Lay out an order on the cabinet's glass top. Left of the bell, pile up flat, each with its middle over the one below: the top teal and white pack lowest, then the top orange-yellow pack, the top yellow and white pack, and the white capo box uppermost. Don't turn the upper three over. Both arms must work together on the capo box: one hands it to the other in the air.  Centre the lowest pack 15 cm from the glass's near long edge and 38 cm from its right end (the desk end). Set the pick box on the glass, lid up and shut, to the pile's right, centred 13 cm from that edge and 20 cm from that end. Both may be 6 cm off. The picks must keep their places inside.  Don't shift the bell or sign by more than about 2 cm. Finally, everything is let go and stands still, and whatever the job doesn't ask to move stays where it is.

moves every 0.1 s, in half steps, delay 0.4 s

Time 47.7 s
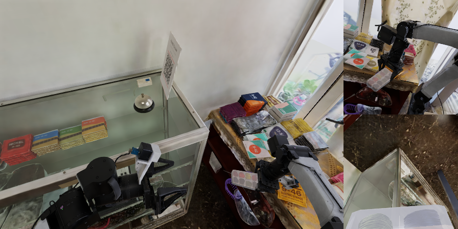C547 R586683321484598505475501403067 L503613298596514525529470409095

R442508490496466500490 L529582503511496517500
R440506490496466500490 L528582504511494517500
R440504490496466500490 L526580506511492517500
R438504489496466500490 L523580507511490517500
R439504485496466499490 L519580507509486516500
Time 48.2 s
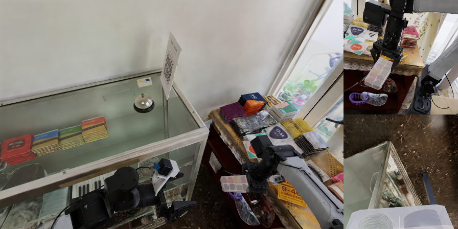C547 R575683320483599501498501400067 L510630295594525522528478407095

R440504483496466499490 L516574508509484514500
R439504481498466499490 L512572509509482514500
R441504481498468499490 L508572512509480514500
R440506479496468499490 L505568510511480515500
R438504478496468499490 L502566511512478513500
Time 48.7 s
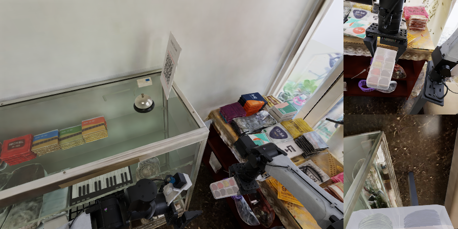C547 R562683318483599497521500402067 L516646294590535525532486406095

R450480481498474499490 L498564510512478513500
R465458484498480499490 L496560511511478511500
R481454488498488499490 L494546510509482510500
R492474488494492498490 L500542517507486505500
R500500483491496495490 L507538522504490501500
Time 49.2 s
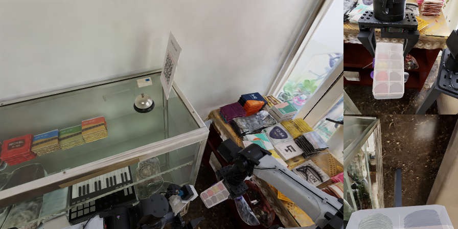C547 R550682314484599493542500409067 L518658293584542535540495409095

R501512485490496494490 L508542523502492501500
R500512489493496495490 L508534518
R497510492493496495490 L504526517
R496510494494498498490 L504522517
R496508494 L502526516
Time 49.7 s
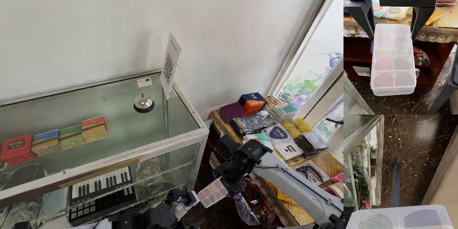C547 R547675313483598494547503412067 L518666294580544542546501411095

R497504497 L503530514
L504530512
L502528511
L500524511
L497520507
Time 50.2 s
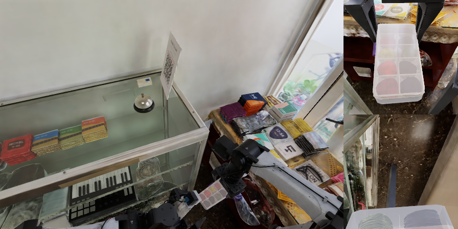C547 R547676312485598491548500412067 L520669296579543543547501412095

L496516505
L495518502
L495520502
L494520504
L495518502
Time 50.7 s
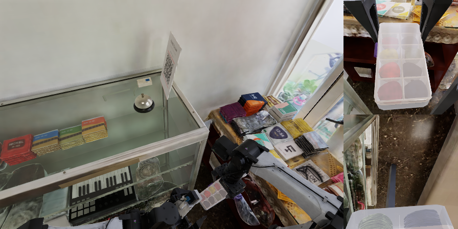C547 R547676312485598491549499413067 L521671297579542544548501412095

L497510503
hold
hold
hold
hold
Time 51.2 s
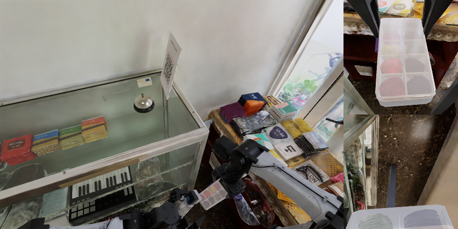C547 R546676312485598491549499413067 L521673298579543544548502412095

L516506508
L528508515
L536508518
L533490515
L534470513502502490500
L534466513502502490500
L532472512501500492500
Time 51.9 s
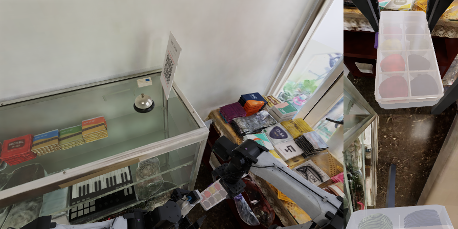C547 R547676312485598491549499413067 L522677299577547544549502413095

L528478511503500493500
L526480510502500494500
L526480510503500493500
L526478510503500493500
L521476508503500493500
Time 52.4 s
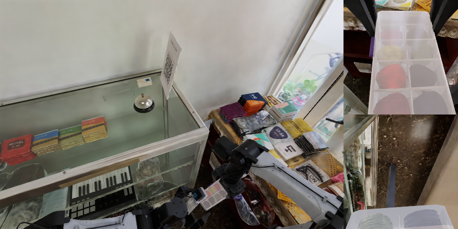C547 R547676312485598491549499413067 L527678301577547544548502413095

L515474506502500494500
L513472505500500494500
L511474504502500494500
L509478504
L507480503
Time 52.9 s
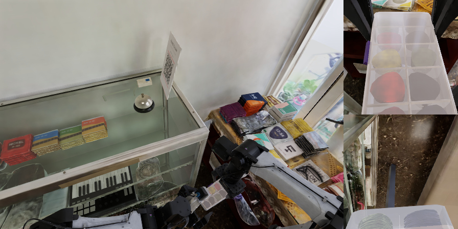C547 R547676312485598491549499413067 L529680302577547544548502413095

L507482503501500496460
L504488501501500498460
L502496501500500500460
L499498504500498500460
L499498504500498500460
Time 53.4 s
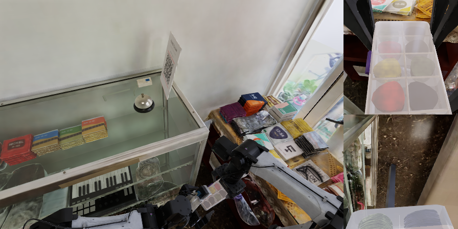C547 R547676312485598491548499413067 L530677303578545544548502413086

L499498504500498500460
L499498504
L499498502
L499498502
L499498504
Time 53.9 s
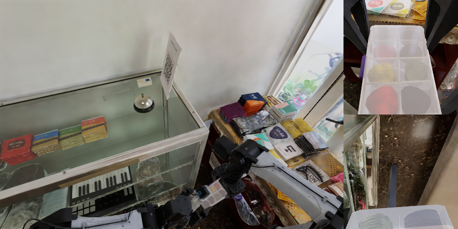C547 R546676313484598491548500412067 L531677302579545543547501412059

L499498502
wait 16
R503500499501498498526
R503500499501498498526
R503500499501498498523
R495500507 L504498495
R495500507 L504498495
R495500507 L504498495
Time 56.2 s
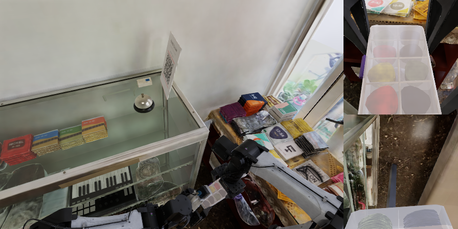C547 R547676312485598490549499413080 L530677303578545544548502412059

R508494514 L504498495
R520490521 L504498495
R537484531 L482486485
R550478537 L461474474499506497490
R555488541504496495500 L447452471498510499490
R557504537506490490500 L441442471496516500490
R553516535506486483500 L448456474493518506490
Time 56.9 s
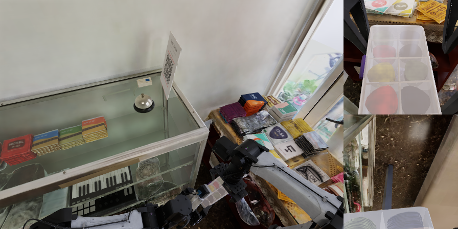C547 R548676312486598489550498413092 L530676303578545545549502413059

R552522537510484480500 L452460475494522510490
R552530537509482478500 L457454473494524510490
R554536538509482476500 L455448472495526509490
R540528535512486481500 L468466473495524507490
R540528541514484480494 L464470471495522507490
